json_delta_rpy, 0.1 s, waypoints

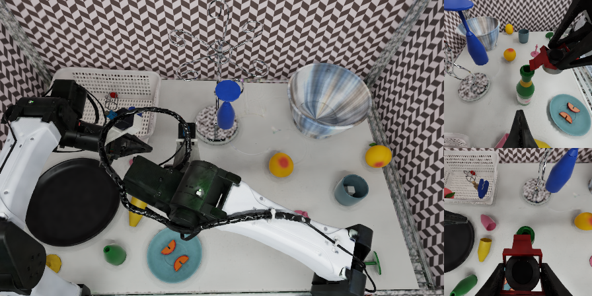R 256 49 265, 65 3 -76, 3 -100 -1, 45. L 323 149 251, 3 -89 -46, -100 -2 -2, 0. Camera -12 4 851, 49 -4 -87, -2 -100 3

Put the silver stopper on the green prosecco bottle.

{"right": {"position": {"x": 3.7, "y": -3.1, "z": 0.7}, "rotation": {"roll": -1.6, "pitch": -1.2, "yaw": -1.1}, "grip": 0.00}, "left": {"position": {"x": -13.0, "y": -4.7, "z": 3.5}, "rotation": {"roll": -2.0, "pitch": 1.5, "yaw": -1.5}}}
